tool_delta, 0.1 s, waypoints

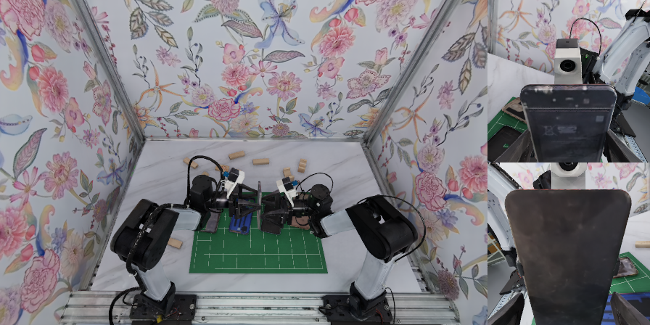R 70 734 408, -100 0 -1, -1 37 93, 82. L 45 703 421, 100 1 0, 1 -37 -93, 71. Camera 897, 0 77 64, 100 0 0

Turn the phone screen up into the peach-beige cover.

R498501501500500501499 L500501500501500500494
